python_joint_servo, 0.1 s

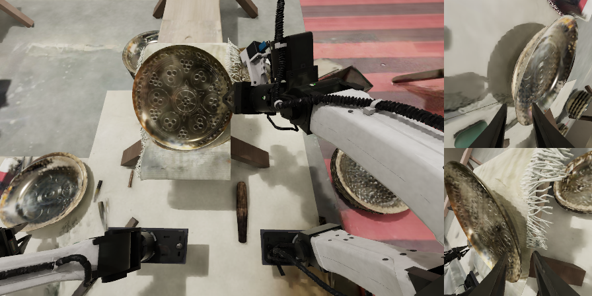R joints 16 85 52 -16 -28 15, 347 -19 301, 44 62 -65, 34 -79 -51, 39. L joints 99 130 74 -30 30 -2, 23 598 92, 48 13 -87, 86 13 50, 37. Camera 57 -2 708, 36 2 -93, 1 -100 -1
right.servo_j([0.275, 1.476, 0.916, -0.278, -0.495, 0.259])
right.gripper.move(0.039)
left.servo_j([1.728, 2.272, 1.287, -0.521, 0.519, -0.030])
left.gripper.move(0.037)

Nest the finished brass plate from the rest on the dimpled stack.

right.gripper.move(0.038)
left.servo_j([1.709, 2.292, 1.281, -0.492, 0.589, -0.090])
left.gripper.move(0.038)
